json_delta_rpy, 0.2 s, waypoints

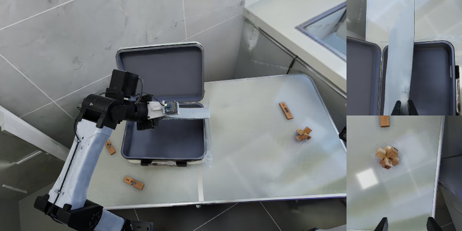R 343 -465 188, 35 6 -93, 18 -98 0, 45. L 347 140 311, 36 -50 -79, -92 -7 -38, 9. Camera 18 -3 874, 50 17 -85, 9 -99 -14

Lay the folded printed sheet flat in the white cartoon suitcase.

{"right": {"position": {"x": 0.0, "y": 0.0, "z": -0.2}, "rotation": {"roll": -0.1, "pitch": -0.2, "yaw": -0.5}}, "left": {"position": {"x": 0.1, "y": 49.0, "z": -5.6}, "rotation": {"roll": -1.8, "pitch": 0.2, "yaw": -4.0}, "grip": 0.00}}
